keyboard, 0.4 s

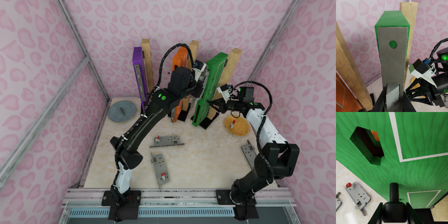R 261 609 554, -72 45 54, 67 23 71, 30. L 153 423 526, 67 22 71, 73 1 -69, 20. Camera 883, 0 78 63, 100 0 0

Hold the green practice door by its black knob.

R> x30 L> d6 r2 w6 i1 l1 x20
